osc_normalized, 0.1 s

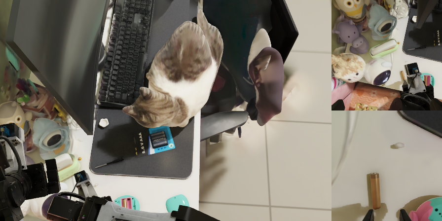R 241 182 33, 34 6 -94, 23 -97 3, 30. L 275 278 307, 48 -1 -88, 2 -100 2, 95. Camera -2 30 1101, 43 -7 -90, -15 -99 0

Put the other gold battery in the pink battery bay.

[0.000, 0.000, 0.000, -0.005, -0.001, 0.001, 0.36, 0.000, 0.000, 0.000, 0.000, 0.000, 0.000, -1.00]
